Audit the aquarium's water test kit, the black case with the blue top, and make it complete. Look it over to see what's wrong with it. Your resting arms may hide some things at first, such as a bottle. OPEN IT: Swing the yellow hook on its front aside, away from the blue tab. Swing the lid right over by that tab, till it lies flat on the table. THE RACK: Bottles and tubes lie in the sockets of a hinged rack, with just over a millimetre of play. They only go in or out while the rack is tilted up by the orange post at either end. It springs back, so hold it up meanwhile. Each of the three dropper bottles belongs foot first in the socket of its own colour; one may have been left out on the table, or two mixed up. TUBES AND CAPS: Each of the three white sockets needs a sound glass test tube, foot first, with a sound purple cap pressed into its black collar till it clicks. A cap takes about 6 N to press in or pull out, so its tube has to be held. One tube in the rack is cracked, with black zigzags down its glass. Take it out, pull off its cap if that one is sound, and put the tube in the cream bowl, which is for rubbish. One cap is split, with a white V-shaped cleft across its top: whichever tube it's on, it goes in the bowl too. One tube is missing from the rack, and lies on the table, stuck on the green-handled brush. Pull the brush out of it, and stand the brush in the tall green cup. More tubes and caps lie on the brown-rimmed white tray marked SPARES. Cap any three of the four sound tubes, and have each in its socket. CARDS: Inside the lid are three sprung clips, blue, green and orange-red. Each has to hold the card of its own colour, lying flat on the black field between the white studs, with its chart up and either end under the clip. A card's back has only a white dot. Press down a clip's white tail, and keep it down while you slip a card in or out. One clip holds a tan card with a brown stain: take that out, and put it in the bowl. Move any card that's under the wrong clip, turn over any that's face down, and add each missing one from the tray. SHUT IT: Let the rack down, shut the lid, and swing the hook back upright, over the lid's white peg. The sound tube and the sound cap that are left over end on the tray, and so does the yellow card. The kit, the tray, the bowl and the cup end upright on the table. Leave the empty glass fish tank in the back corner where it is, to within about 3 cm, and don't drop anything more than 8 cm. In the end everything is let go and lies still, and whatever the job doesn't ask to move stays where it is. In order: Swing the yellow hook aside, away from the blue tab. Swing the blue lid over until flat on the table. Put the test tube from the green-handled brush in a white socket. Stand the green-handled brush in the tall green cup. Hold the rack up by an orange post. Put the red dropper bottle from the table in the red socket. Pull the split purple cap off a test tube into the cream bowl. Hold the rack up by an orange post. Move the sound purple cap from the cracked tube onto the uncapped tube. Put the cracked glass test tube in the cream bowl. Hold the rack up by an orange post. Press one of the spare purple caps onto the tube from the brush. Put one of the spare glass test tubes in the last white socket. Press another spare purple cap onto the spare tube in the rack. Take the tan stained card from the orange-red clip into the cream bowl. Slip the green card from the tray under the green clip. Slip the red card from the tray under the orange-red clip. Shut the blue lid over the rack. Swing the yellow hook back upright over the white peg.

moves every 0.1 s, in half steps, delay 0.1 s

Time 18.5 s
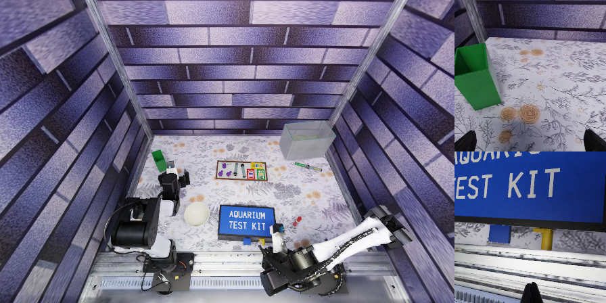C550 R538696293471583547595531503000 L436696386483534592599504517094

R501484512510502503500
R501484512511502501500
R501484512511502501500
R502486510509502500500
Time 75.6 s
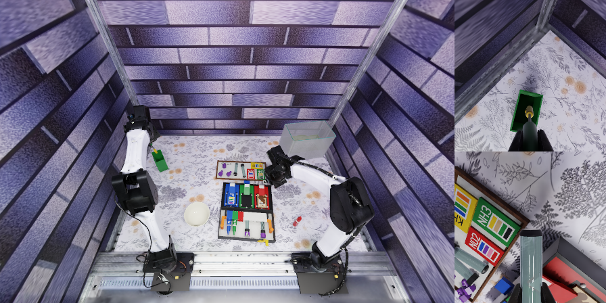C550 R554701375486594530546533418016 L404662409467579552574488566015

hold
L499512497498502495490
L496522494496502491490
L496544495497502489490
L497562501500504491490
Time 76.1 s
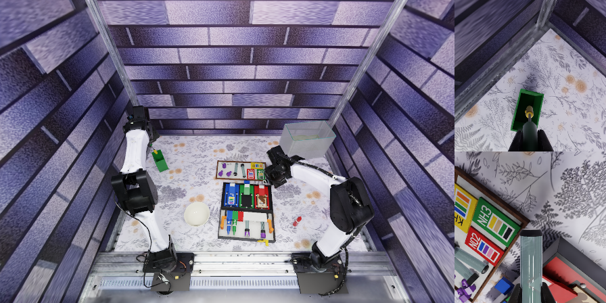C550 R554701375486594530546533418016 L404664409468580551574487566015

L500574504502504492490
L502562510508504493490
L500536518514504494490
L497522519518504496490
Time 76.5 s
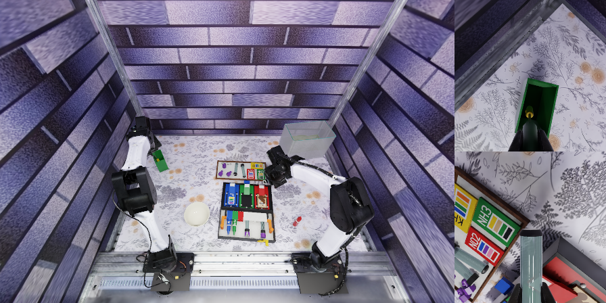C550 R554701375486594530546533418016 L403681407473584546574487566015

L497516519518502496490
L498516517516502495490
L501512516517502493490
L502510514517502493490
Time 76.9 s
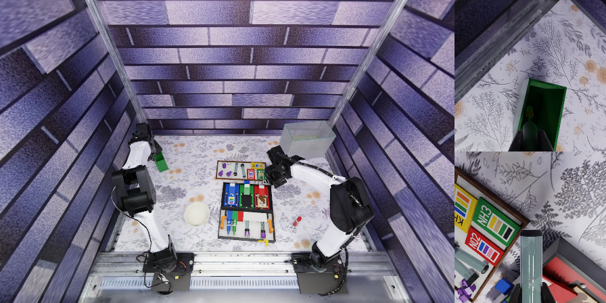C550 R554701375486594530546533418016 L403688408476584549574483565015

L501506512514502494490
L502498510511502497490
L505498503506502496490
L507496499
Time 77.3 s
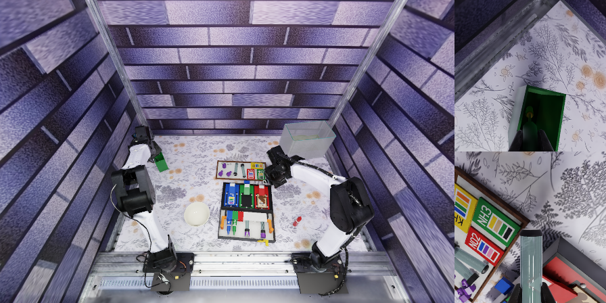C550 R554701375486594530546533418016 L402689409477581554574478564015

L508498497
L506496496502500496531
L506496496502500496531
L506496496501500498523
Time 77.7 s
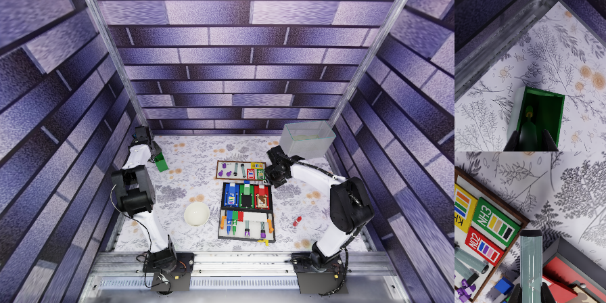C550 R554701375486594530546533418016 L402690409478581554574478563044

L503490499
L502488501
L502488501
L500488500
